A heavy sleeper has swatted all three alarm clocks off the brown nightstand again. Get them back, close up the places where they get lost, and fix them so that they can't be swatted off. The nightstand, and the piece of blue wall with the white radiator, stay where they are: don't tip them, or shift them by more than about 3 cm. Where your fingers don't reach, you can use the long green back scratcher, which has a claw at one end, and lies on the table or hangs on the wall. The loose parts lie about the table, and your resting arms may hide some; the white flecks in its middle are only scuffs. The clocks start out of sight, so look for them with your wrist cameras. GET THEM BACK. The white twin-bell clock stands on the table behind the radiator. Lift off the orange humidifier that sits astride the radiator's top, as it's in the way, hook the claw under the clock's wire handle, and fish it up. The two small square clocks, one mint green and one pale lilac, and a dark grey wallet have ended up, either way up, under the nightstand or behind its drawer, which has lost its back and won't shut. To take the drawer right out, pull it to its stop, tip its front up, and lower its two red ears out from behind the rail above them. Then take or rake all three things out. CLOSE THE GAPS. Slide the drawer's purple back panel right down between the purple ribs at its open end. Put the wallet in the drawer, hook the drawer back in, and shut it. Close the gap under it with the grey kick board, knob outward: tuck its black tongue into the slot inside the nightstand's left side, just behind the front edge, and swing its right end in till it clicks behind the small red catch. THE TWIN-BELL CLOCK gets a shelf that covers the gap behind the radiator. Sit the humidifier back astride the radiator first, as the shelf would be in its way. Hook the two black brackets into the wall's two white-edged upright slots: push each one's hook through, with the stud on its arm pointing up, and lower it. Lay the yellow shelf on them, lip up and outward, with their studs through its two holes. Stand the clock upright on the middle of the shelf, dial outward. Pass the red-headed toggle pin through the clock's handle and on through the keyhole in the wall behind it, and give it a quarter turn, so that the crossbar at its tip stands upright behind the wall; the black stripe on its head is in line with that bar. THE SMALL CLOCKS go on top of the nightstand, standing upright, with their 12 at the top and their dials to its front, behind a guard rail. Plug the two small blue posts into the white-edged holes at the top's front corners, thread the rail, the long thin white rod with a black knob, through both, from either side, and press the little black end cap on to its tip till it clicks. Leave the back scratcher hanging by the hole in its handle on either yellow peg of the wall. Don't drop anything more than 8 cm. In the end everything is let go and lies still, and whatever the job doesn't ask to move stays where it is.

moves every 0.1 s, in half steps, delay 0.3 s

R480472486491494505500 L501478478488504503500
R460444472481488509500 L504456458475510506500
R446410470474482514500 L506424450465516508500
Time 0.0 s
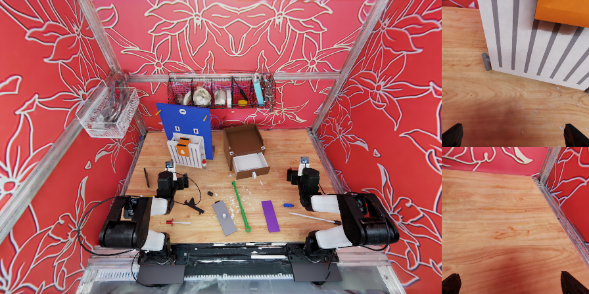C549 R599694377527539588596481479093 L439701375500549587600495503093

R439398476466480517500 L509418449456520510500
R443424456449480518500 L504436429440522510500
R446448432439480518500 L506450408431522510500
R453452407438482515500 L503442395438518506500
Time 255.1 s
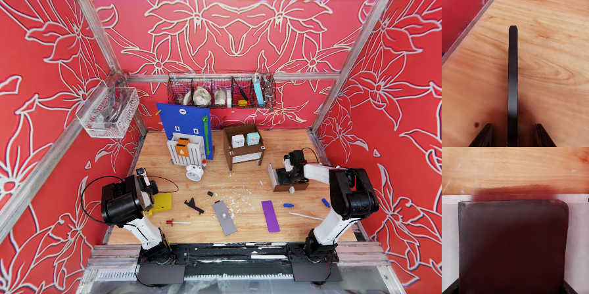C549 R584716374499593536600499505074 L398716370472563573593500536039

R498504495 L499498502501500498460
R500504496 L499498502500500500460
R500504496 L500498500500500500483
R498504495 L500498500500500500493
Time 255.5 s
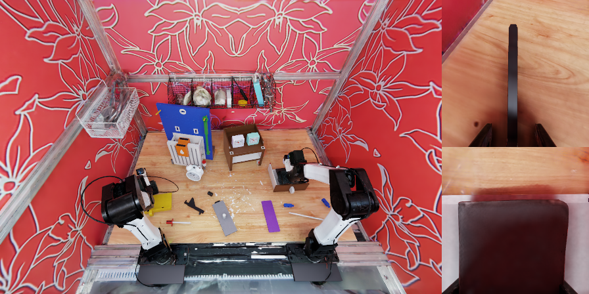C549 R584716374499593536600499505074 L398716370472563572593500536028

R498504495 L500498500500500500493
R500504496 L500498500500500500493
R500504496
R500504496
R498504495
R500504496
R500504496
R498504495
R498504495
R500504496
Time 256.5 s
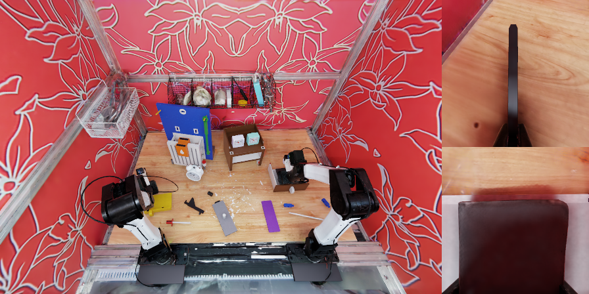C549 R584716374499593536600499505074 L398716370472563572593499537008

R500504496
R500504496
R500504496
R500504496
R500504496
R501502498 L502474496496500498493
R502498501501500498500 L504450491495502497493
R502498501501500498514 L515426496495506497493
R503500499501500498513 L526424497492512498493
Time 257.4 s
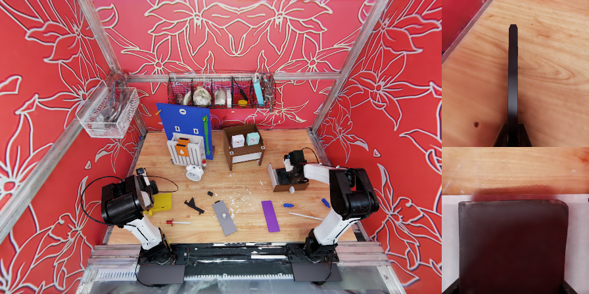C549 R584716374499593536600499505074 L398716370472564572593499537008

R503500499501500498509 L538438494484516497493
L536472488480514495493
L540474495477518493493
L541470502474520494493
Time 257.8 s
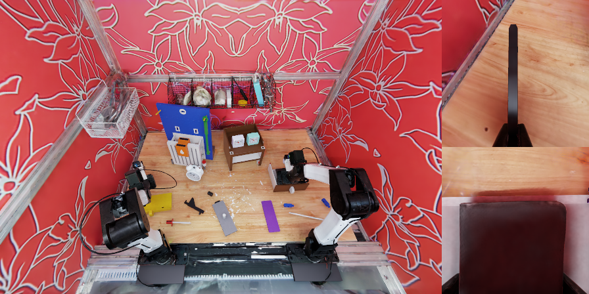C549 R584716374499593537600499504085 L399701371472561574594500535008

L545450512476524495493
L536458508482520496493
L541460497478520494493
L549464490472522494493
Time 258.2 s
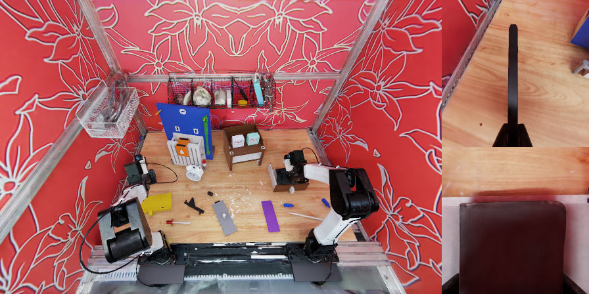C549 R584716374499593537600499504085 L404693372479567571596501528008

L556450493472526494493
L556438493476528495493
L555444486473526496493
L557450482471526495493
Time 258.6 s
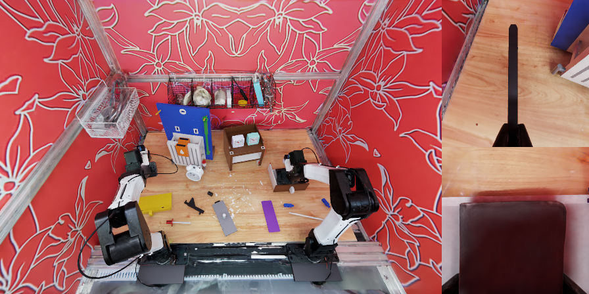C549 R584716374499593537600499504085 L410682375486572568598501519008

L543474483476520495493
R501470478489498499500 L551464482471524495493
R500440458480498500500 L563448479467528495493
R499396478489498499500 L579418497469536496493
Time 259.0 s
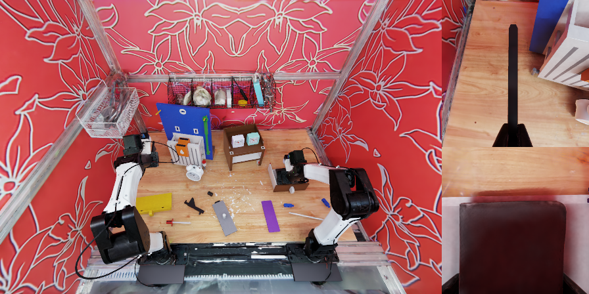C549 R584716374499593537600499504085 L417667376493576565600502508008

R499358506505498498500 L586410505469538496493
R499372530518498500500 L567464522470530497493
R499408526518498500500 L548516540470522497493
R502450510509498500500 L530552545472516498493
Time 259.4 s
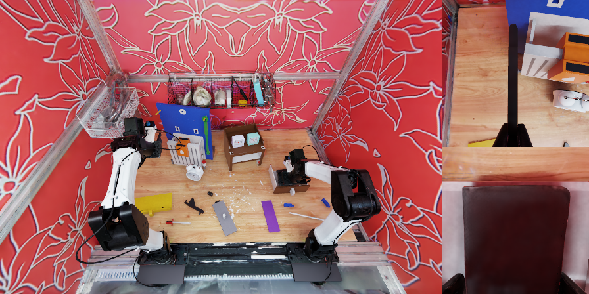C549 R584711369499596527600500504085 L426652378501581559600503495008

R503462508507498499500 L519546544481512498493
R501458516512498499500 L514540535490508498493
R501456521513498500500 L510536527496506498493
R502458523516500499500 L510536527
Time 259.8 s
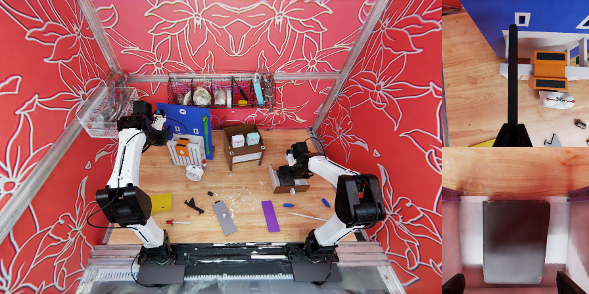C549 R584703370499596529600500504085 L433649386507586550599501484008

R501464521513500500500 L509544528
R503478512509500500500 L508544526
R501492507 L508542526
L509538524
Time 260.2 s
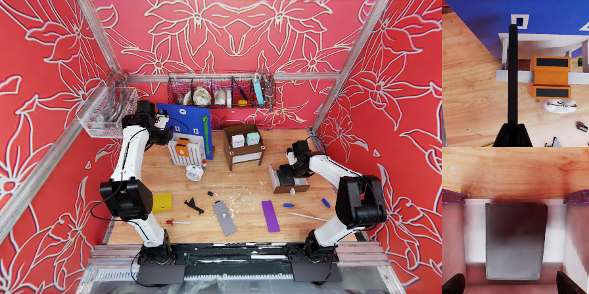C549 R584700371499595531600500504085 L434652389508587549599501483008

L509536524495504497493
L509538524492504498493
L509538524492504498493
L508528521
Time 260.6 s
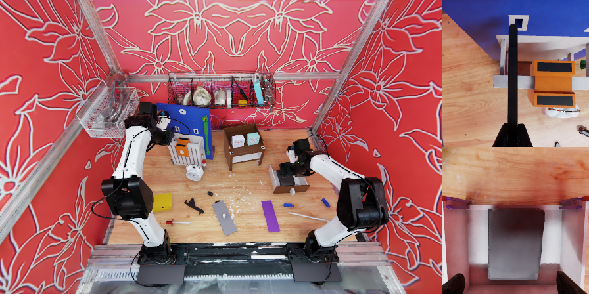C549 R584698372499594534600500504085 L435655391508587549598501482008

L508516517
L504508515
L504508515
L503508512
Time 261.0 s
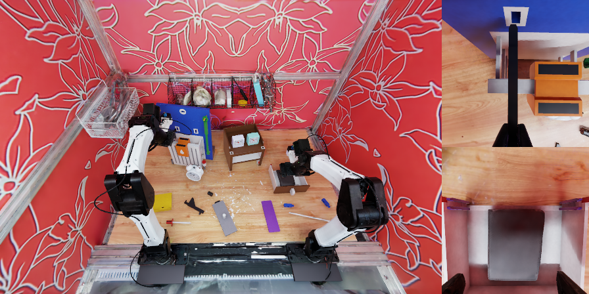C549 R584697373498594534600500505085 L435659392509589546598500481008

L503508512
L503508512
L505506509
L505502504
hold
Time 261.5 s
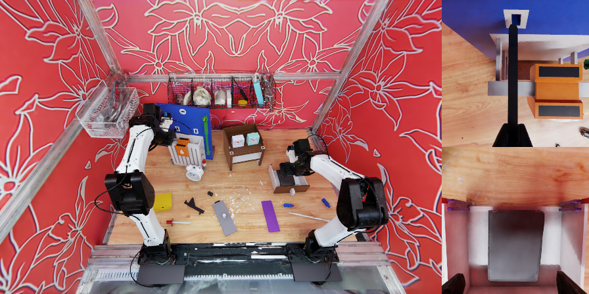C549 R584697373498594535600500505085 L435660393509588546598500481008

hold
hold
hold
hold
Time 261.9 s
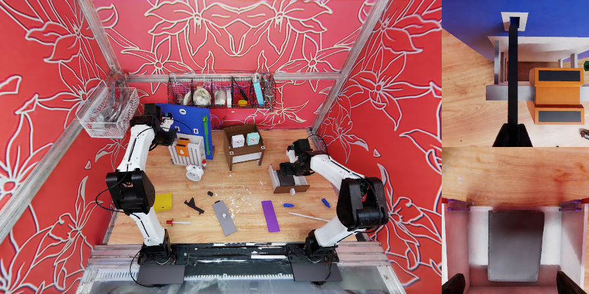C549 R584697373498594535600500505085 L436661394510589546598499481008

L500500504
L500500509
L501502512
L503506512
L503504508500500500493
L502496505
L503498508
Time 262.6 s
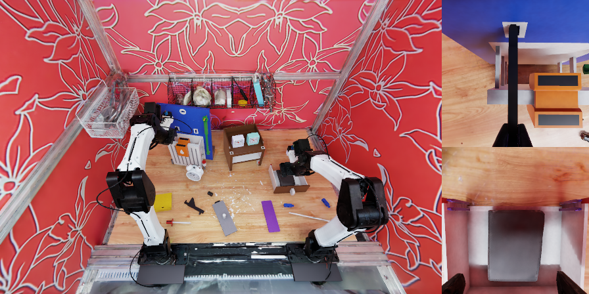C549 R584697373498594535600500505085 L436660396510588547598499480008

L504500511
L503502512
L504506515
L504506515
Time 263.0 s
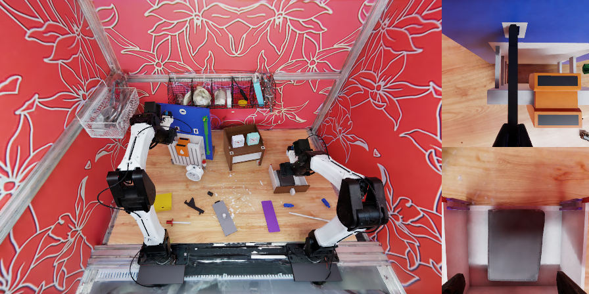C549 R584698373498594534600500505085 L436659396510588546598499480008

L504506515
L504506515
L504506515
L504504515
L504504515
L504504515
L502504514
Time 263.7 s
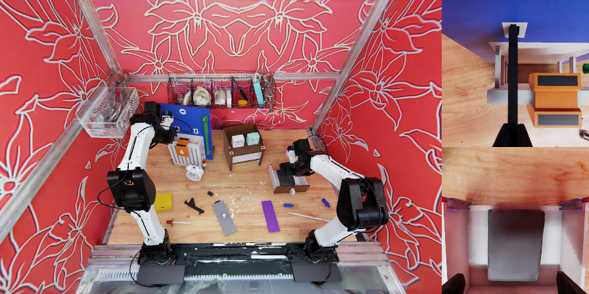C549 R584698373498594535600500505085 L436659396510588546598499480008

L502502514
L500498504
L497494488
L496494480
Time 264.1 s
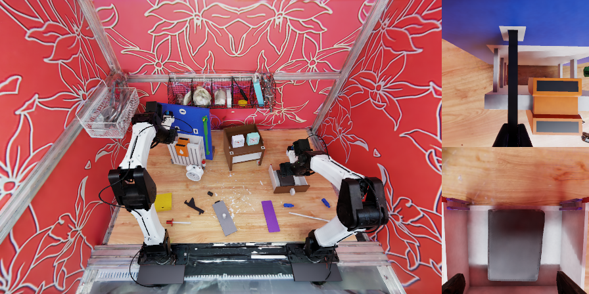C549 R584698373498594535600500505085 L437661398509588546598500480008

L496494480
L498494486
L500494491498502499493
L500496496
L502496501
L503496504
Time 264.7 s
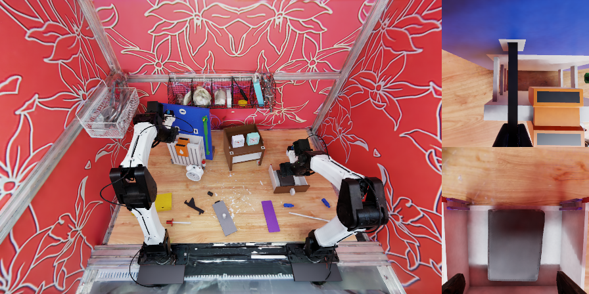C549 R584698373498594535600500505085 L437661400510587548598500480008

L503496508
L502498510
L502498510
L500504509
L501508507498502499492
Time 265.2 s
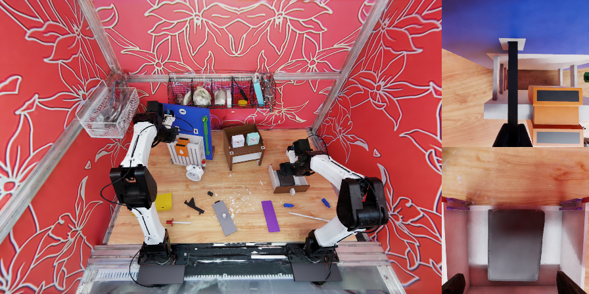C549 R584698373498594535600500505085 L437661400510588547598500480008

L497514505
L495520506496500500493
L497520505
L499518506
L499518506
L497518505
L499518506
L497518505
L498516504
L497514501
L498510499
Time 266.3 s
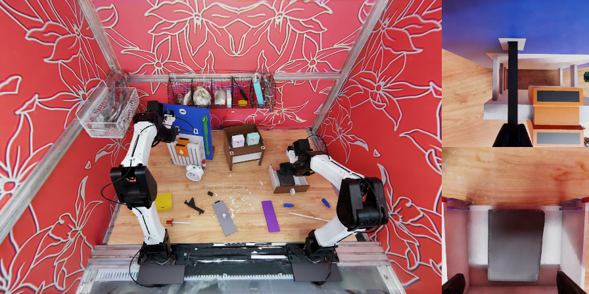C549 R584698373498594535600500505085 L437661400510588547598500480008

L497504496
L498500495
L498500495
L498500495
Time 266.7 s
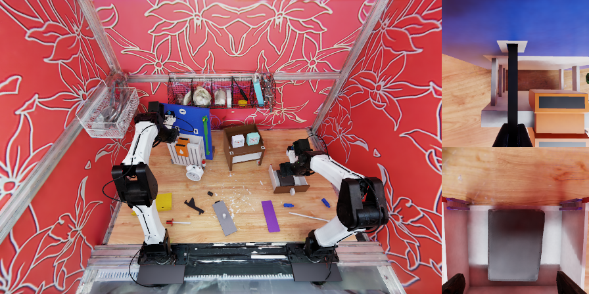C549 R584698373498594535600500505085 L437663401510588546598499480008

L498500495
L498500495
L498500495
L498500495
L498500495
L498500495
R470498503501490498500 L498500495498500499517
R441498508503482499500 L498500495498500499517
R416496509503476499500 L499498497500500500513
R437496512503482499500 L497494505
R438494515504484500496 L498492508
R432492517504484500500 L498492508
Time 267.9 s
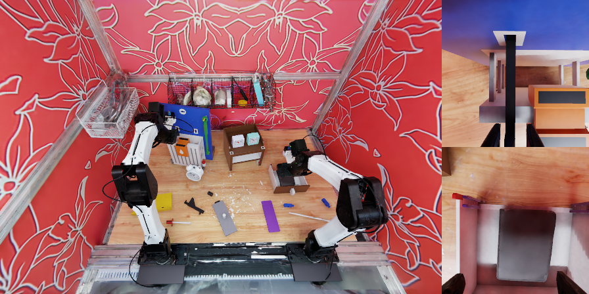C549 R578698372496594534599500511085 L437664399510590543598499479023

R416492518504480500500 L498492508
R432494517504484502500 L498494508
R433496515504486502500 L499494506
R431496512502484501500 L501496503
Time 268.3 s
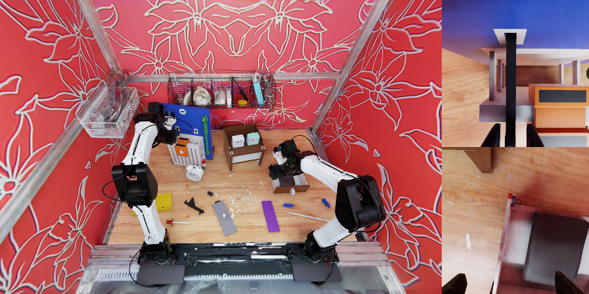C549 R567697371492594534597499523082 L437664399510590543598499479023

R413494510504480502500
R430494509504484502500
R432496503502486501500 L501496498
R428498502502486501500 L503496499
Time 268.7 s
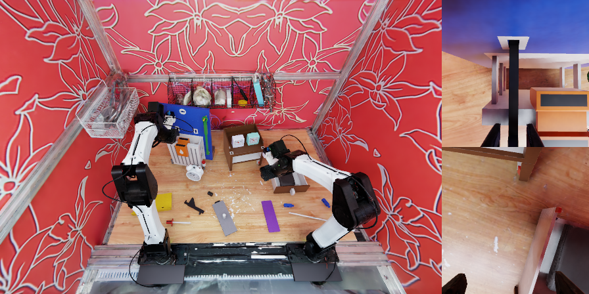C549 R556696371488593534594499534082 L437663400510589545598499479023

R413498501502482501500
R431498501502486501500
R433498497502488501500 L499478488504498500500
R429498496502486501500 L496454476511498501500
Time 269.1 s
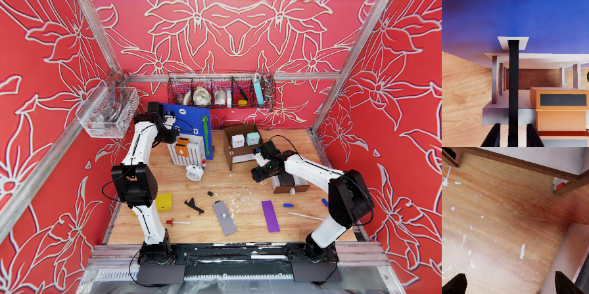C549 R544696369484593534589499545082 L437663400510589545598499479023

R416498491502484501500 L494434466515498501500
R430500494502486501500 L494444475513498500500
R434502491502488501495 L493472486506498501500
R430502489502488501495 L497504496
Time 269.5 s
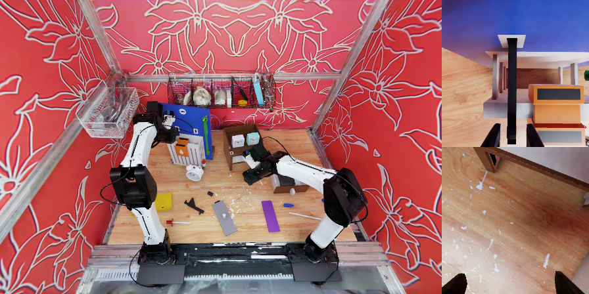C549 R533695367480592533584499554082 L437660398510587548598500479023

R416502487502484501500 L499520502494498499500
R430502489502488501500 L499520502494498499500
R433502486502488501500 L499520502494498499500
R431504483500488500500 L498516504
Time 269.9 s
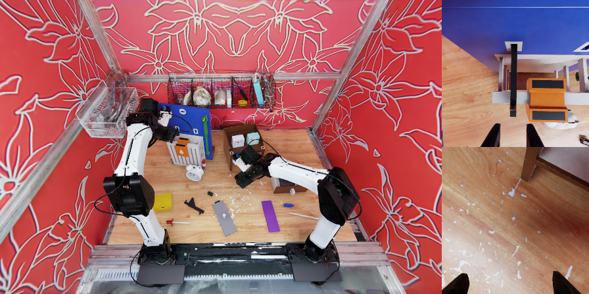C549 R522695363477592531578499562078 L436652396509584554598502480023

R417504479502486501500 L498516504
R431504483500488500500 L498514504
R434508480500490500500 L499510502
R432508479500490500500
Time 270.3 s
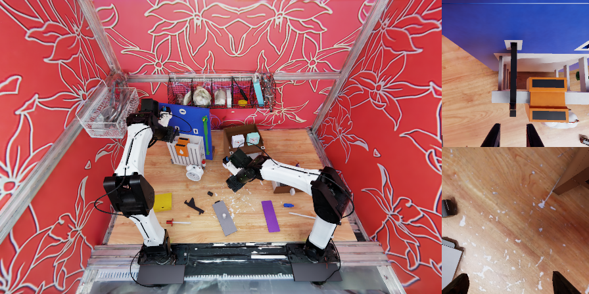C549 R511695359473592530572499569078 L436653396510584553598502480023

R420510473500486500500
R436510477500488500500
R436512477498490499500
R434514476498490499500
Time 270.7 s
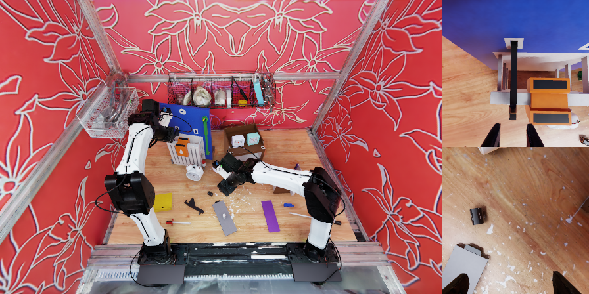C549 R500695354470591528566499575078 L436654396510585552598501480023

R418514473500488500500
R435516474498490499500
R435520474498490499500
R433524478499492497500
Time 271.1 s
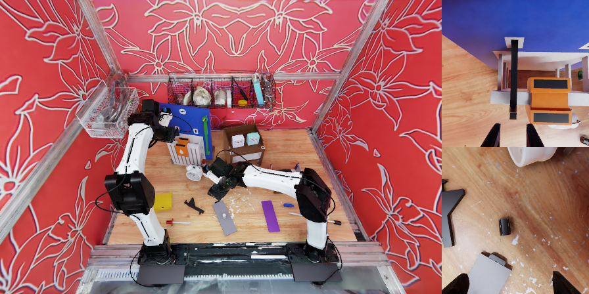C549 R490695349467591525559499580078 L436654396509585552598501481023

R422526477499490497500
R438524477499492497500
R447526486
R456526499498498499500
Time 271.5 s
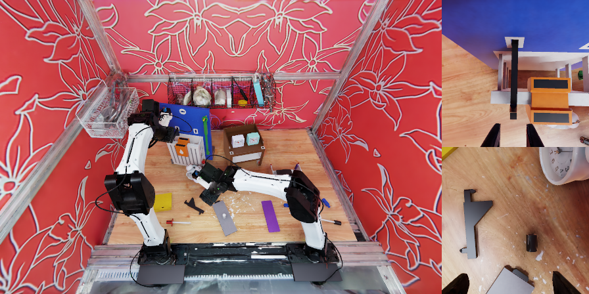C549 R479697345465591523553499585078 L436654396509585552598501481023

R453526507
R460528505
R464526505498500499500
R469524501
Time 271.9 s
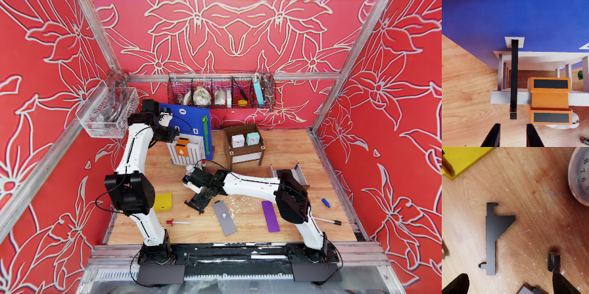C549 R470699342464591522549499587078 L436654396509585552598501481023

R472522498
R472522498
R474522499498500499500
R474524499
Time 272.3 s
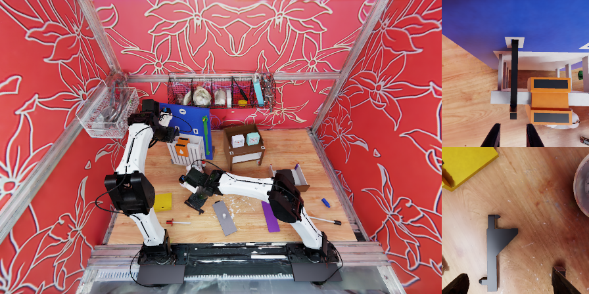C549 R466701343463590522549499587078 L436654396509585552598501481023

R480522500
R483520499
R487518499
R490518498
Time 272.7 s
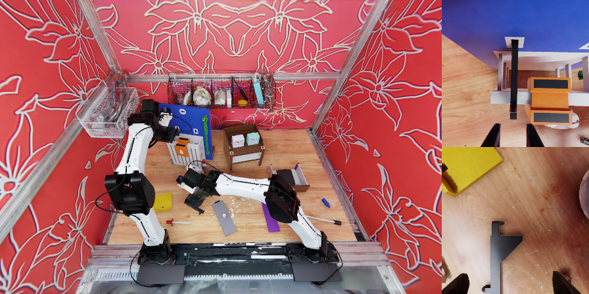C549 R463702343463590521548499588078 L436654396509585552598501481023

R490518498
R494516499
R498510499
hold
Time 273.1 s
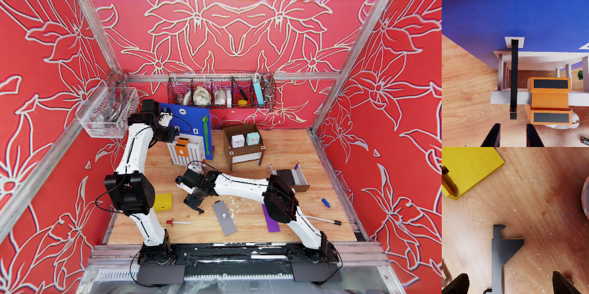C549 R462702343463590521548499588078 L436654396509585552598501481023

hold
hold
hold
hold
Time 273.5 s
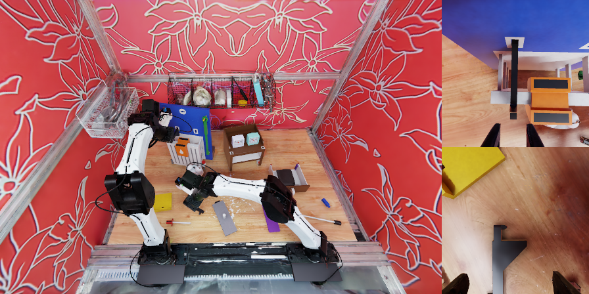C549 R462704342464591521549499587078 L436654396509585552598501481023

R487516505501498503500
R479530508
R473540511
R473542510503498504500
R476534509
R480516506504498506500
R484512506503500504500
R486514507
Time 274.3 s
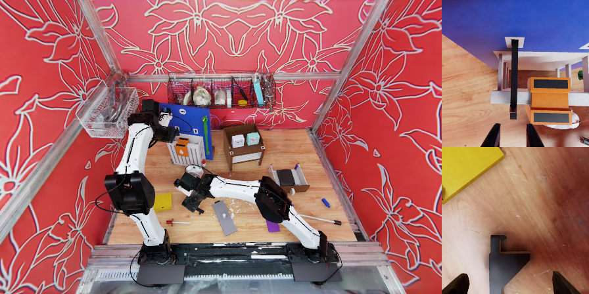C549 R459710344464591521549499587078 L436654396509585552598501481023

R489518506
R491524505
R493524506
R493522506
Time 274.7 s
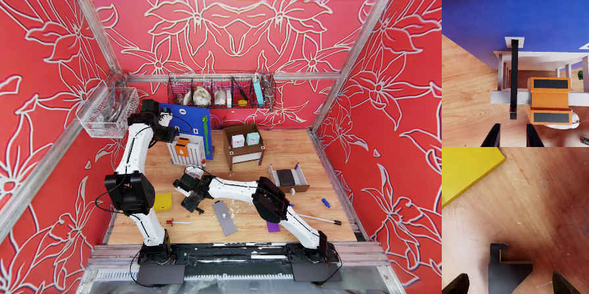C549 R457712344463590521548500587078 L436654396509585552598501481023

R495516506
R496512505
R497508505
R497508505
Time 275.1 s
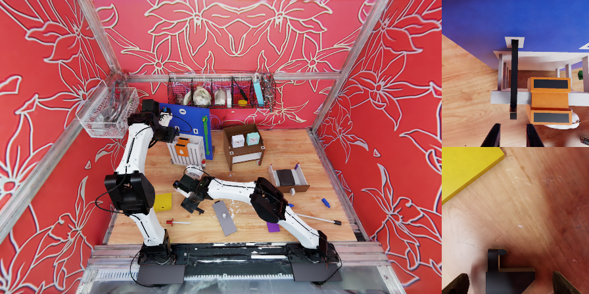C549 R457715344463591521548499587078 L436654396509585552598501481023

R498510504
R498508504
R499508502
R501508503
